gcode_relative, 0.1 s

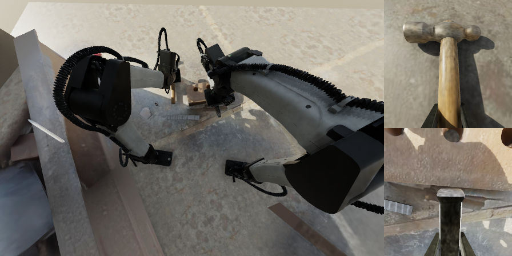R 281 -46 100, 11 2 -99, 37 -93 2, 21. L 464 206 19, 66 16 -74, 20 -98 -3, 24. Camera 57 1 565, 20 9 -98, 13 -99 -6

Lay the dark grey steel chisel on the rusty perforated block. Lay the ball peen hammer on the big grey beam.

T1 G91 G1 X13.6 Y-2.0 Z0.0 A0.0 B0.0 C1.4 S0.0
T2 G91 G1 X-0.9 Y1.2 Z2.0 A-0.1 B0.3 C-0.1 S0.0
